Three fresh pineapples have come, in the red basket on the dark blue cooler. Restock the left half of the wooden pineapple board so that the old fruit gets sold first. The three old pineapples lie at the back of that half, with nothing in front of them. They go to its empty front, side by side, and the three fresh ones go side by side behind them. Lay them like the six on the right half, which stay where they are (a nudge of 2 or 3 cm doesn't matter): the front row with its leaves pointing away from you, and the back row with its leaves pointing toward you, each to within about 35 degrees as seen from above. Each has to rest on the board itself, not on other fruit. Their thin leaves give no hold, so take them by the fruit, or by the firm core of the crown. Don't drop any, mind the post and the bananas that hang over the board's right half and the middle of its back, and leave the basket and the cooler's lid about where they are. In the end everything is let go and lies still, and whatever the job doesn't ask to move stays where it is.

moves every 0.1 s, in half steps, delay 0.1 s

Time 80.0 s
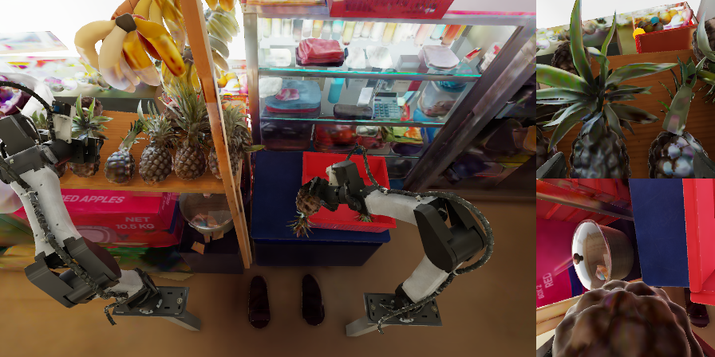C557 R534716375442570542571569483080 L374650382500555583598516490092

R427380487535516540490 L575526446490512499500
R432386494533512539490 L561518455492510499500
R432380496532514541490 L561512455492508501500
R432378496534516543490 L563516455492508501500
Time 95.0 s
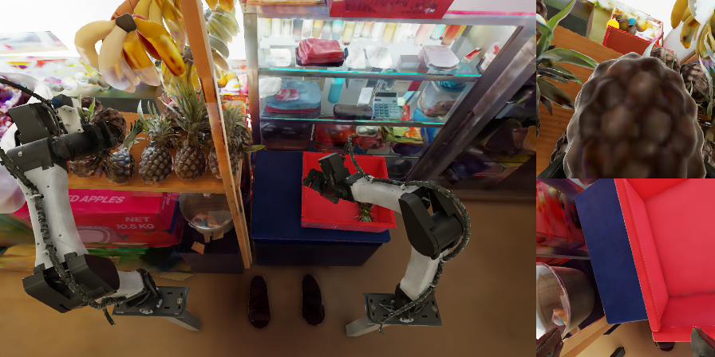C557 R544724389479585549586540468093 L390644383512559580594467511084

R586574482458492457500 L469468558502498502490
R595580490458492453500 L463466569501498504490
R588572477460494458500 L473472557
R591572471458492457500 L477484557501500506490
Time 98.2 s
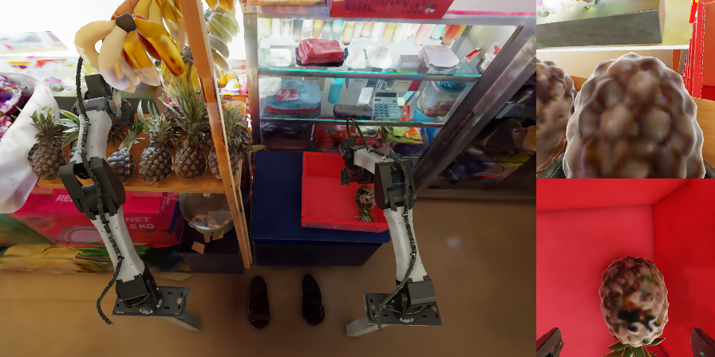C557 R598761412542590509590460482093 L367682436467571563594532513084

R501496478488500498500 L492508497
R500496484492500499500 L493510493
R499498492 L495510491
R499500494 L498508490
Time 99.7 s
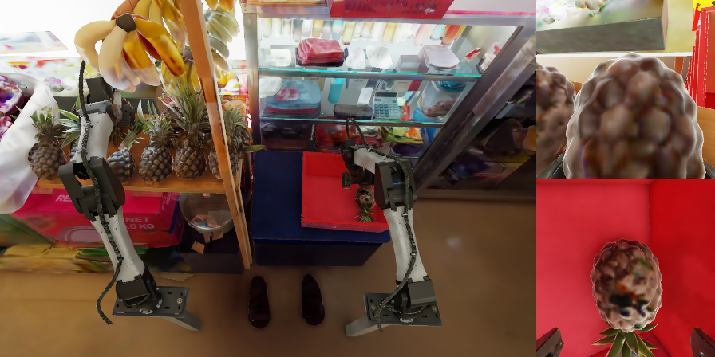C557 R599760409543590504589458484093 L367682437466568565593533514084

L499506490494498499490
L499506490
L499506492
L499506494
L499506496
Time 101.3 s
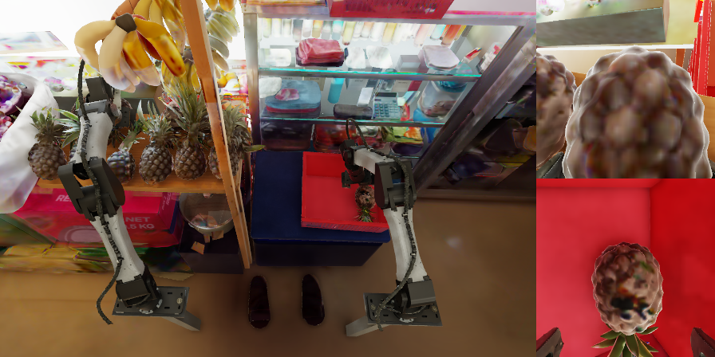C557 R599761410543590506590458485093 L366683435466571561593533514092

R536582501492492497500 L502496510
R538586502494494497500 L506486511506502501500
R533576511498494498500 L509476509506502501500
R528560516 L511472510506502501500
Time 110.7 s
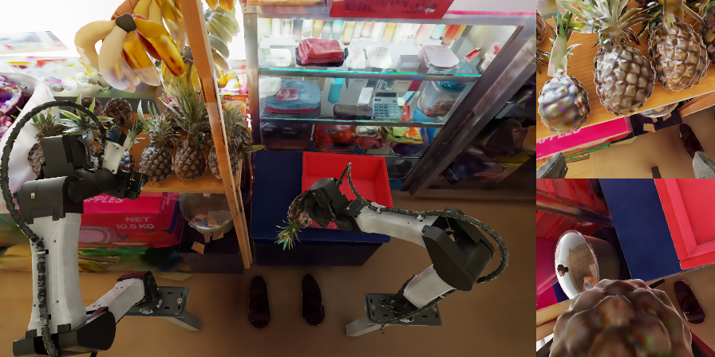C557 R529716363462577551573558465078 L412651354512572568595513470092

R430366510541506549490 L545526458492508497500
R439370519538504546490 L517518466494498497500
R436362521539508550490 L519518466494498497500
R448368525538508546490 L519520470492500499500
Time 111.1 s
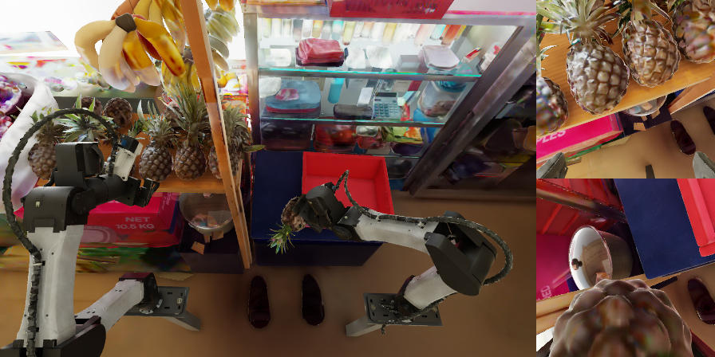C557 R524713359458572555569565467078 L420652350517572567593511465092

R450368521538508546490 L520522473492502499500
R434358510539506552490 L527522466492502499500
R441362515537506550490 L521522467494502499500
R446364520535506548490 L512520472
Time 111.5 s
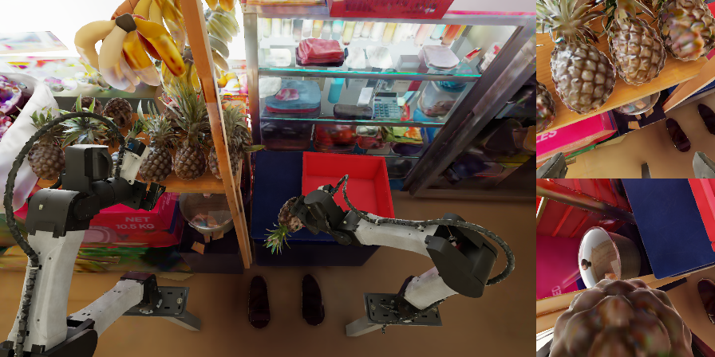C557 R520711356455568557566569470078 L427653347523573564590509458092

R437356513536506554490 L517520468494498497500
R445360516537508550490 L514518472
R449362517535506548490 L512520475494500499500
R438352509536506554490 L516522472494500499500
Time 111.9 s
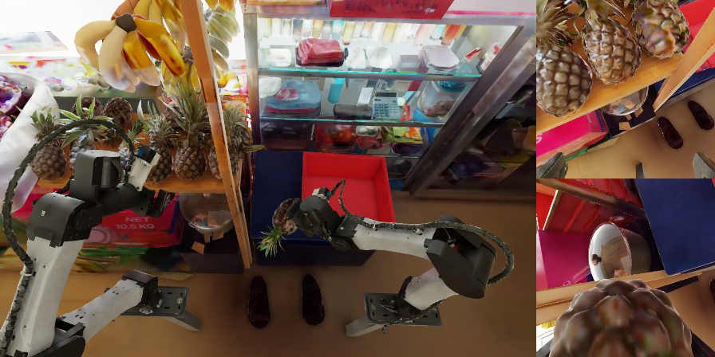C557 R516709354451565559563573472078 L431653344526573563590507456092

R449356517535508552490 L514520474
R453360517533508551490 L507518477
R461364520531508549490 L492514485496494501500
R446354510534508556490 L516518472496500499500
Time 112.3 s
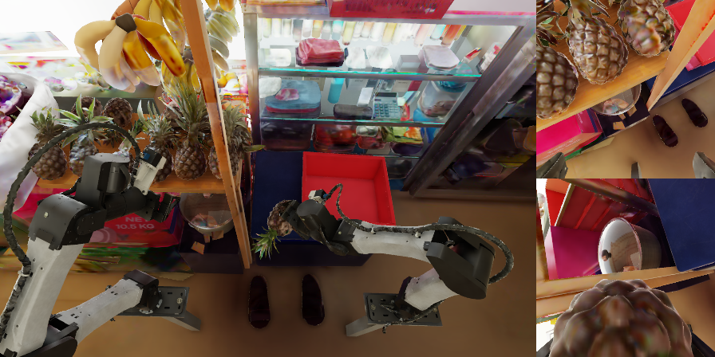C557 R513707353449561561560576473078 L434654342528573562588505453092

R444356508532506553490 L516518472
R448360510531506553490 L508518475
R441352505532508557490 L510518475496498499500
R450358513532510555490 L509518477
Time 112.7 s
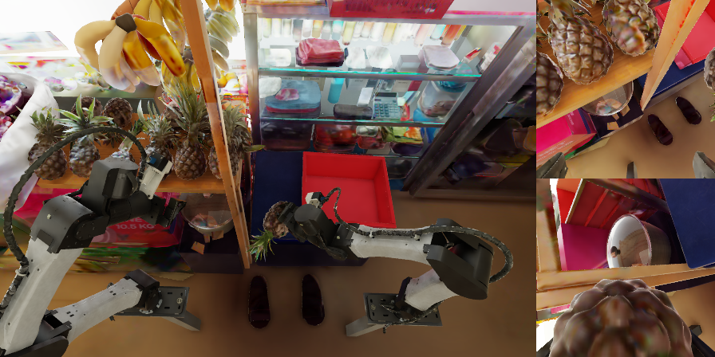C557 R509705351447557563556579476078 L438655340532573560587504450092

R452362513531508553490 L505518481
R441358505530508559490 L511518477498500500500
R447362506528508555490 L512518475
R428354493529508561490 L534518463498508498500
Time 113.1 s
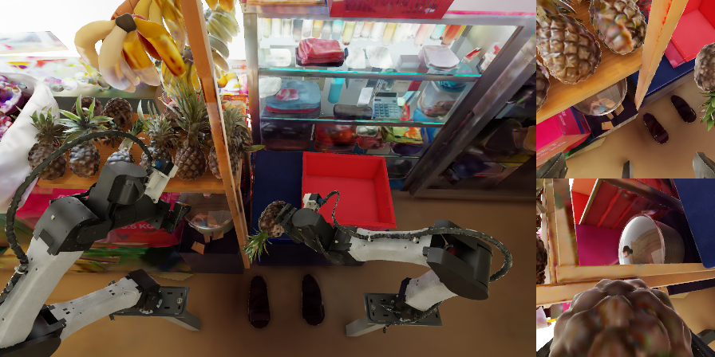C557 R505702349444551565551583479078 L443656336535574558584502446092

R439356501528508559490 L515514478
R450358511526508556490 L499512490
R462356523524510554490 L486508502500490500500
R468356526524510554490 L483508504502490502500
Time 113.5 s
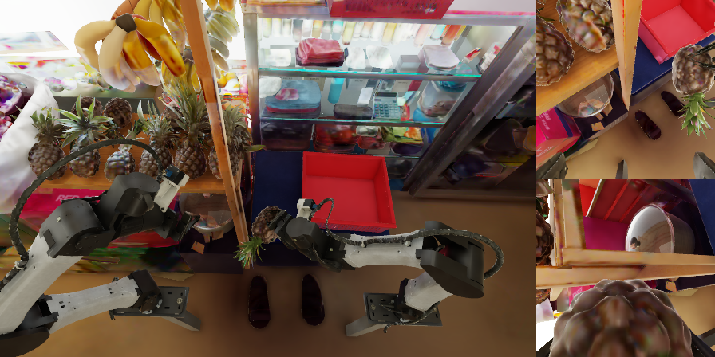C557 R501701345441547566549586482078 L448657332540574555581500442092

R468360524523510552490 L486508502502492502500
R446348508525508560490 L512512486502500500500
R447356506524506558490 L513510484
R431358488525504560490 L537508471501508496500
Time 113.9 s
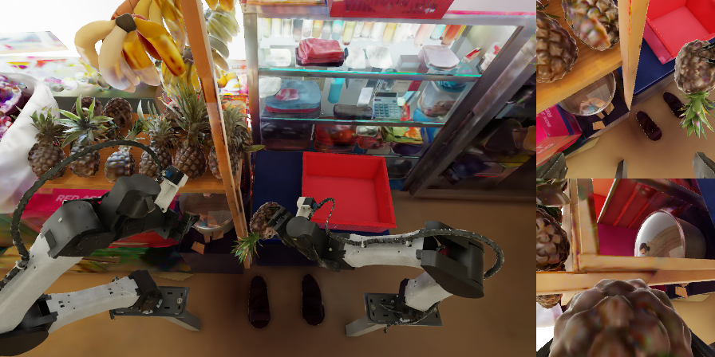C557 R499696346441541569542589484078 L449658331539574555581500442092

R445386490521502552490 L527504482501502494500
R442398483519504549490 L538506473501506494500
R444402484517504549490 L540506476501504494500
R444396484517504551490 L542506478501504496500
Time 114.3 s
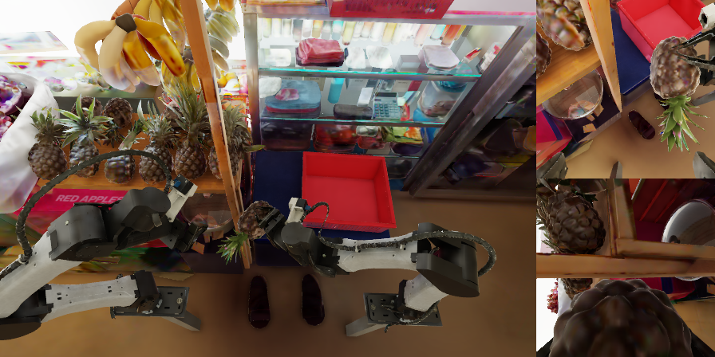C557 R490689342436529572532594490078 L455658325545573552577498436092

R449392486517504551490 L537506481501502496500
R461392490515504551490 L528506488501500496500
R469398493513504546490 L520504491
R475404494512502544490 L515504492502500498500
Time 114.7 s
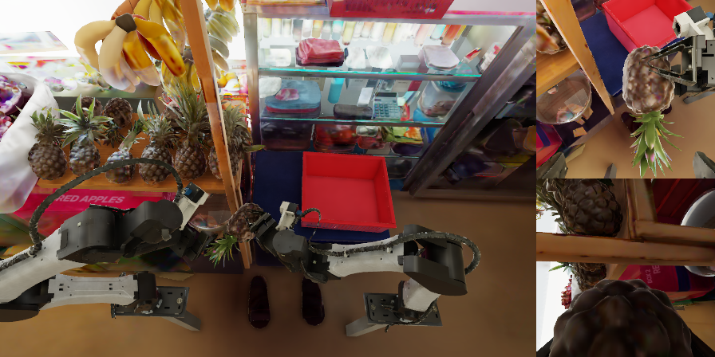C557 R485686340435522573525597493078 L460659322548573550575496434092

R475410494512502542490 L515504494
R475412494510502540490 L515506494502500498500
R475414492510500540490 L513506494
R475414490510500540490 L513506492502500498500
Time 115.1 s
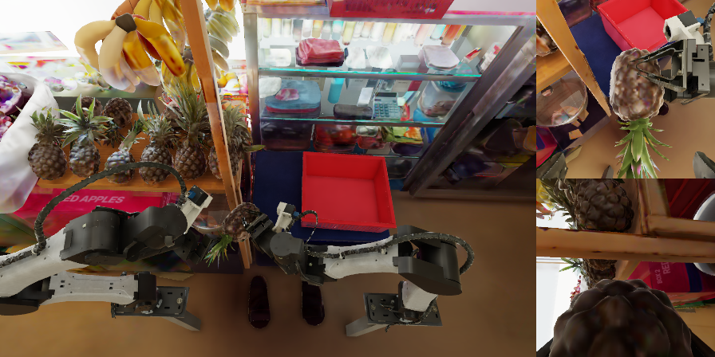C557 R482684339435518574521598495078 L463659320549572549574495433092

R479416491511500538490 L511504496
R485418494509500536490 L506504499
R488422496509500536490 L502504502
R492422499509500534490
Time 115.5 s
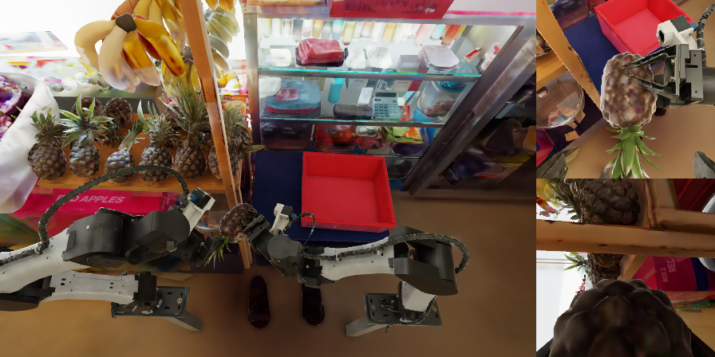C557 R480683338435515574518598495078 L464659319550571549574495432092

R490424499507498533490
R490426497507498531490 L500504502
R492428497507498531490
R494438497506498527490
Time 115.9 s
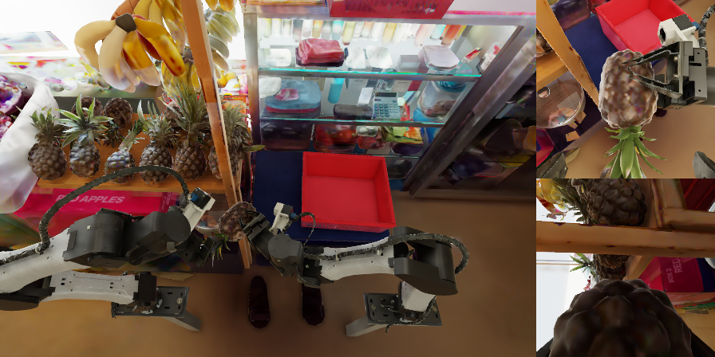C557 R480680338435512575514599496078 L464660319550571550574495433092

R496450497505498521490
R498462498504498517490
R500470498504498513490
R500478498503498509490
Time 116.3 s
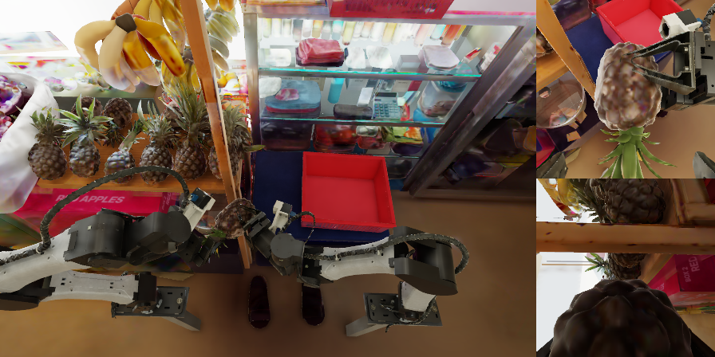C557 R479675338434505575505600498078 L464660320550571550574496433092

R500488498
R500494498
hold
hold
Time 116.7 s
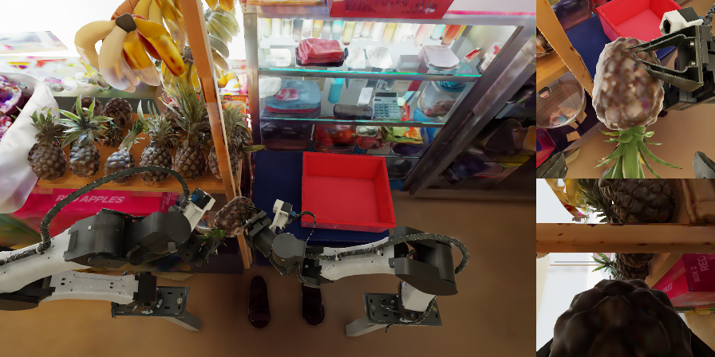C557 R479674338434503575503600499078 L464660320550571550574496433092

hold
hold
hold
hold
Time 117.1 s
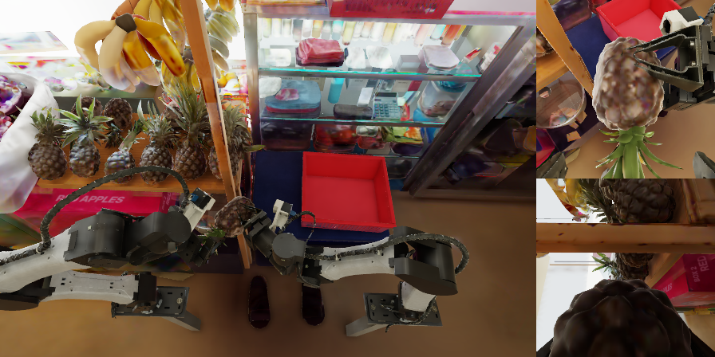C557 R479673338433503575503600499078 L464660320550571550574496433092

hold
R502504500
R500506500
R500508500
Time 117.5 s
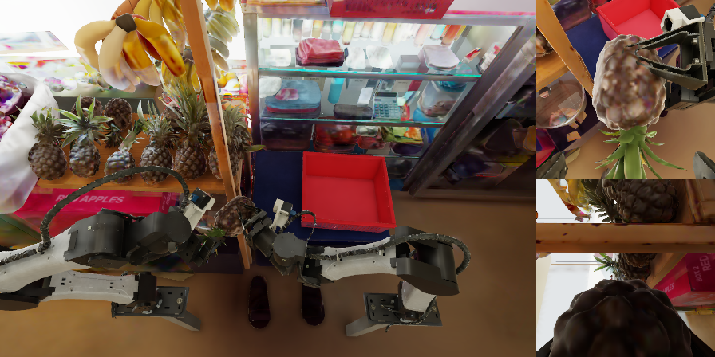C557 R479673338433502574502600499078 L464660320550571550574496433092

R500508500
R500506500 L507508507
R500506500 L514518514
R500506500 L528536526
R500504500 L537542534
L538536530498506498500
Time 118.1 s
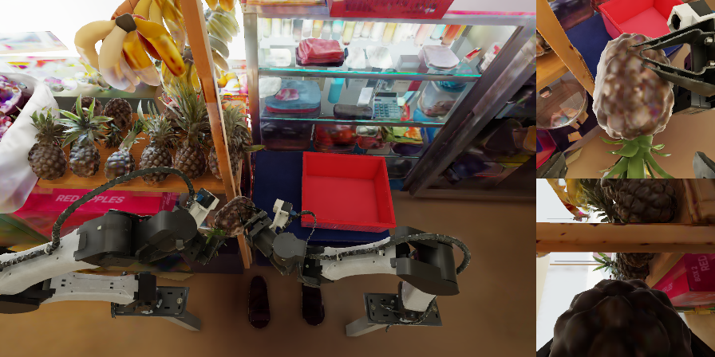C557 R479673338433503574503600499078 L466666323546572551576498435092

L541526524499508494500
L537516520499508492500
L534514517501506492500
L528510514501506492500
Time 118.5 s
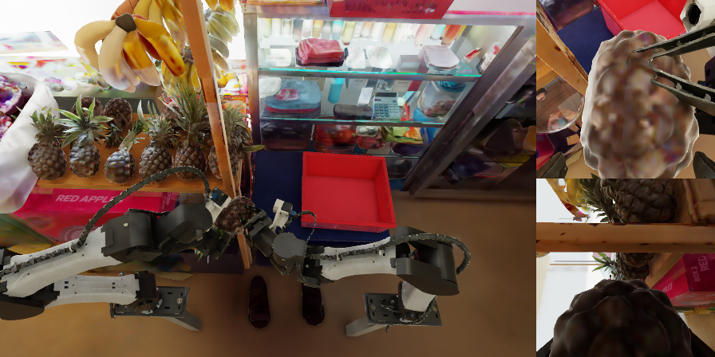C557 R479673338433503574503600499078 L471672327546573550575498434092

L525508512501504494500
L519506511499504494500
L519504511499504494500
L515506510
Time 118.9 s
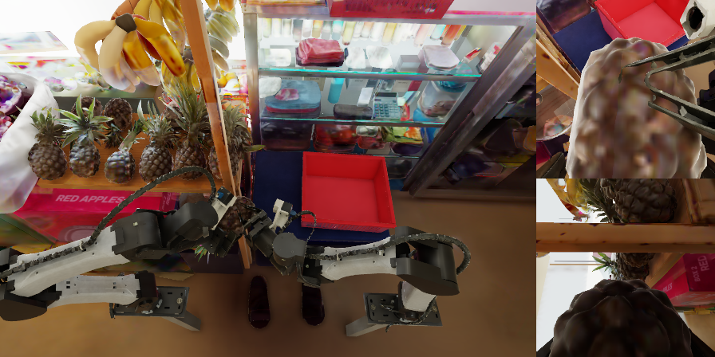C557 R479673338433503574503600499078 L473674329547573550574497433092

L515506508
L513508506
L510504503
L508502501
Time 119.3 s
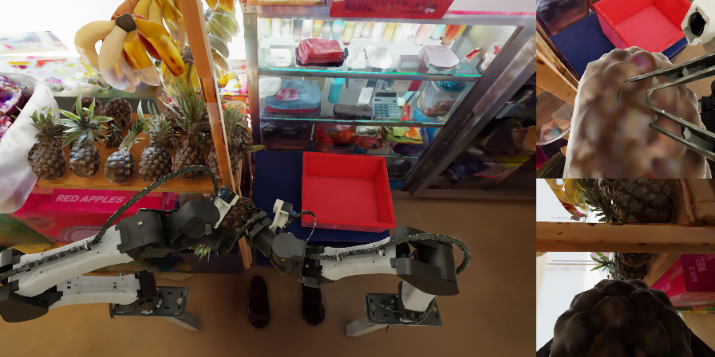C557 R479674338433504574505600499078 L475675331549572550574496433092

L504502501
hold
L502502500498502500460
L502502500498502500460
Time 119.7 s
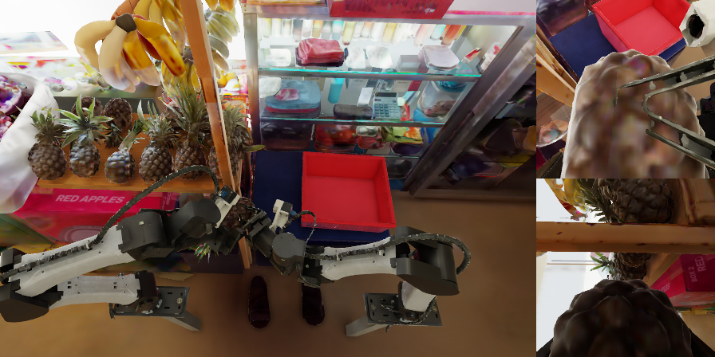C557 R479674338433504574505600499078 L476675331549571550574496432082

L500502500498500502460
L500502500498500500460
L500502500498500500460
hold
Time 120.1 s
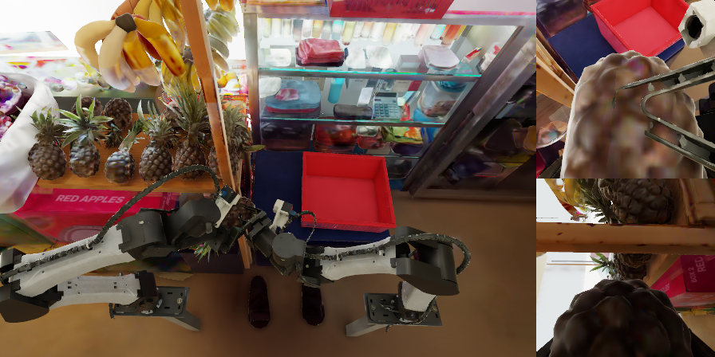C557 R479674338434504575505600499078 L476675331550571549573496432082

hold
hold
hold
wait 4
R500496500500500502516
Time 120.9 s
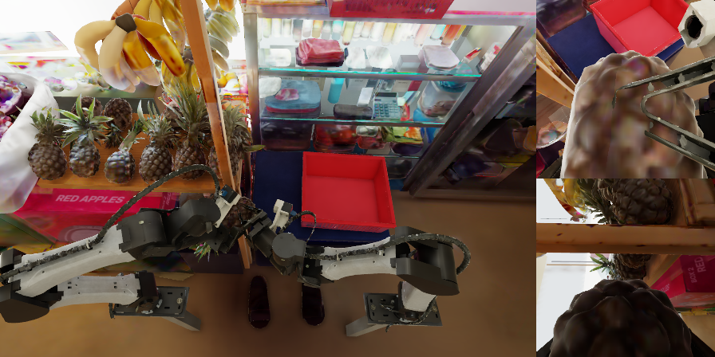C557 R479674338434504575505600499078 L476675331550571549573496432082

R500496500500500502516
R500496500500500502514
R500508500
R500508500
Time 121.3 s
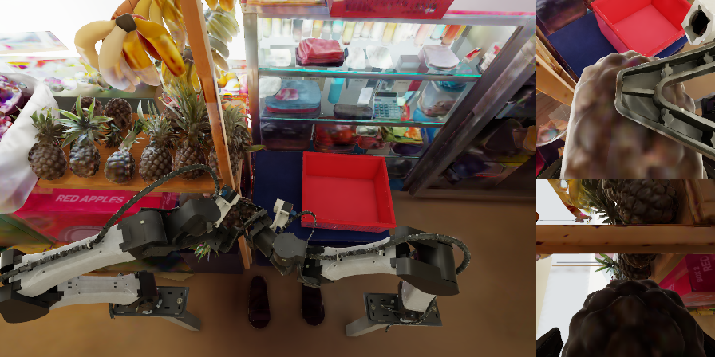C557 R479672338434502575502600499093 L475676331549572549574495433082

R500508500
R510508487
R520508477
R544508460 L490496499
R567506447 L475492504
R568504451501502494500 L462490512508494503490
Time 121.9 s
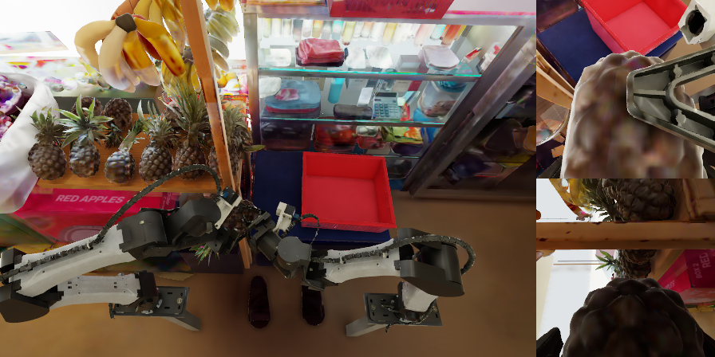C557 R484672333432501573500600499093 L477676328554572543570490429082

R575506469501504492500 L429488526509488505490
R581518488502506488500 L406488533509486509490
R584558504498508473500 L411470529510490499490
R563600511496508457500 L425444529512494488490
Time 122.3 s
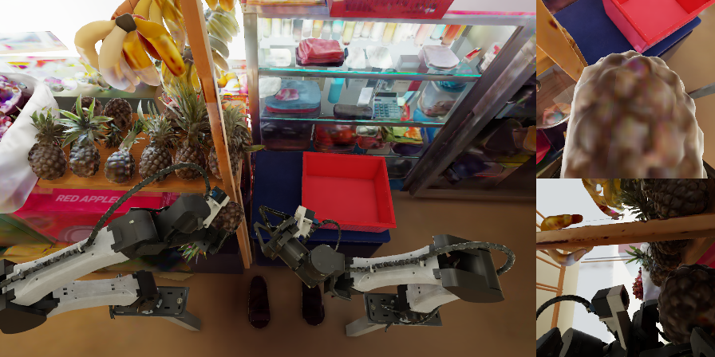C557 R496658327432486572481598501093 L462680331542579545577496436082

R540618514495508451500 L437432531515496480490
R530624517496506447500 L438436533515496482490
R520624517494506447500 L462440527515500484490
R512618514494506447500 L464434525519502483490
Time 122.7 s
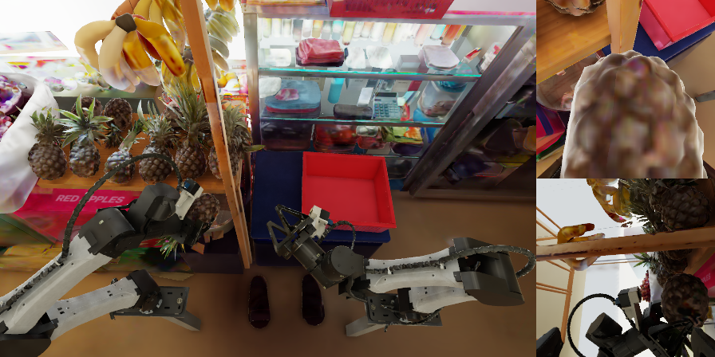C557 R503658328433485573480598501093 L448678336538579548583494445082

R501618510494504447500 L461426531521502483490
R497624510494504445500 L450414539523498479490
R496626512494504445500 L466412535529502482490
R497626510494504445500 L471408534531506482490
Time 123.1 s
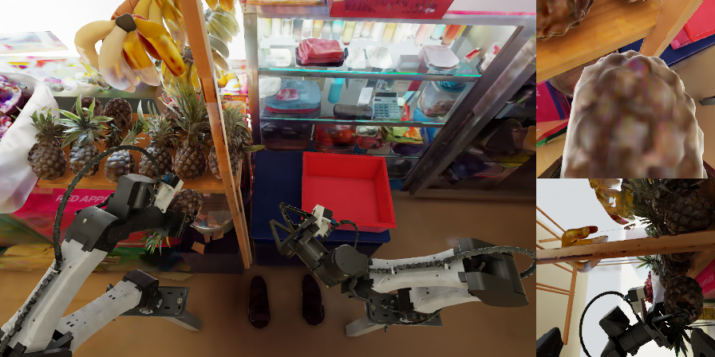C557 R504657328433485573479598501093 L437678339534580549588490454082

R495618509494504447500 L471410534531510484490
R493600507495502453500 L453408542531504484490
R495578505496502461500 L470412540534508489490
R499560504497502469500 L474420541534512491490
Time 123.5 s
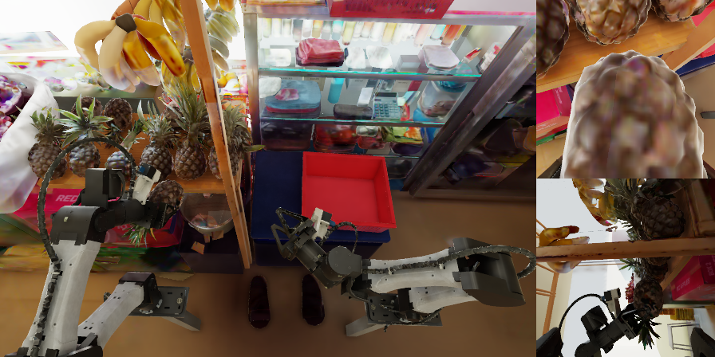C557 R503667329433495574492600500093 L425672344532578554592487464082

R498544502498502475500 L472422540531514493490
R500534502499502482500 L454416548534508491490
R500526502498502488500 L467416544535510495490
R500514500499500494500 L471420544535512495490
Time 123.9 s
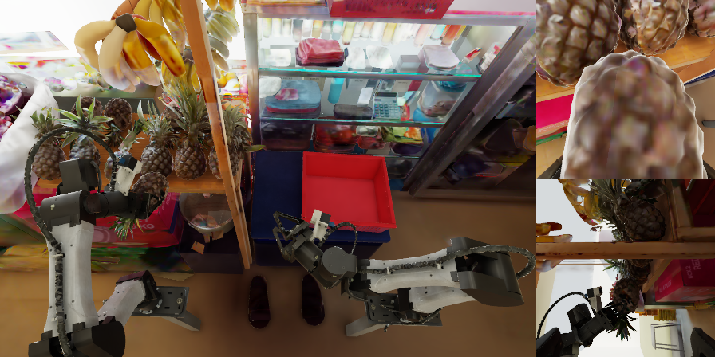C557 R503671329433501574501600500093 L414670349531577556594485469082

R500506500 L469420546535512495490
L456414552535508493490
L467420548535508497490
L470418550537508497490
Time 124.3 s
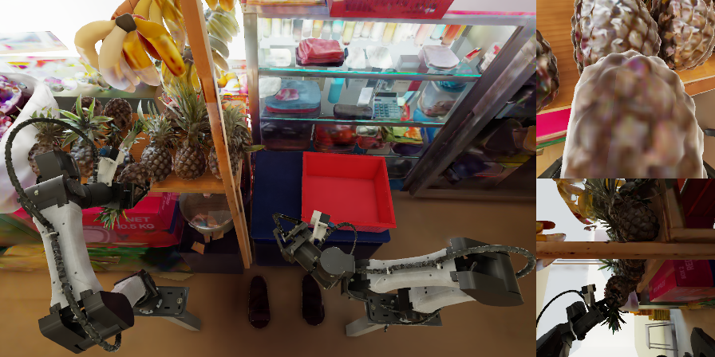C557 R503673329433503574503600499093 L405667354530575559595483473082

L470414554537508495490
L458406565539506496490
L467412558537506497490
L475410561536508499490
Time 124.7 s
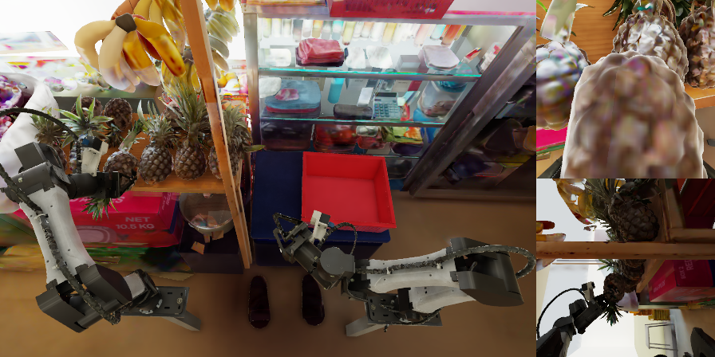C557 R503673329433503574503600499093 L396664360529573562596482477082

L478404569538508500490
L468394580541506498490
L474404567538504500490
L479404572538504500490
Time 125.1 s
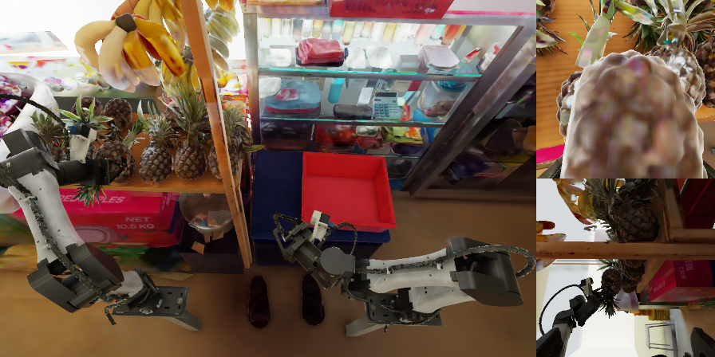C557 R503672329433502574503600499093 L389660368528571565596482478082

L484400579538504500490
L480392592538504500490
L486398579538504500490
L494402582536506501490
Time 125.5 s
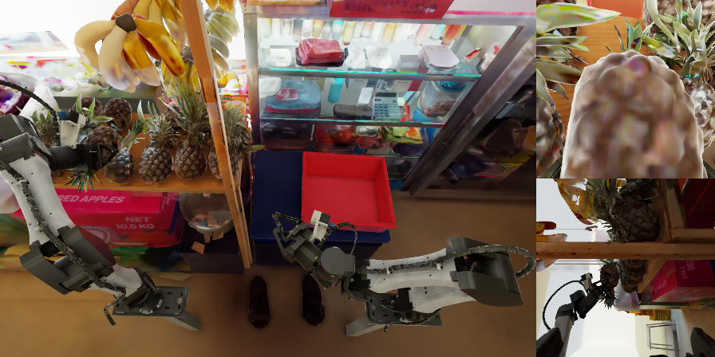C557 R503672329433502574502600499093 L383655378526568568596482481082

L499404585536506501490
L499400601536506503490
L500408583536504503490
L497416585534504505490
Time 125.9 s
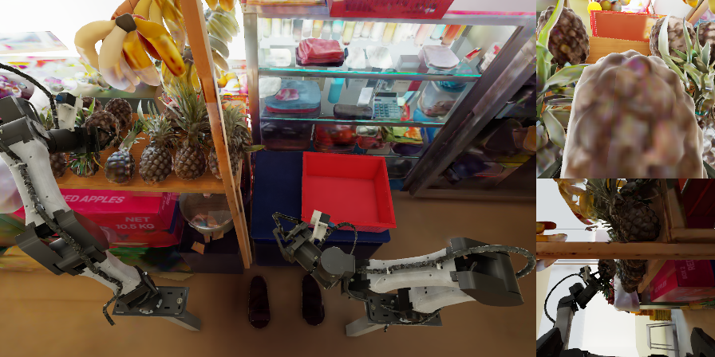C557 R503672329433502574502600499093 L382653388528566570596480481082

L499420587531502507490
L499418603533504511490
L501422585533504511490
L504430583531504511490
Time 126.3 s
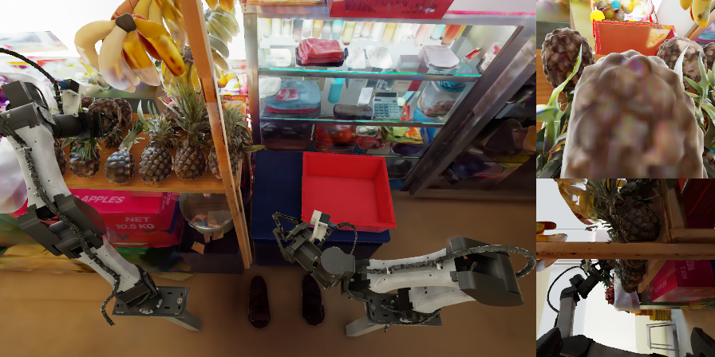C557 R503672329433502574502600499093 L381653402527566570596480482082

L503436585531504511490
L505436600530504513490
L510438582530506513490
L513448579530506513490
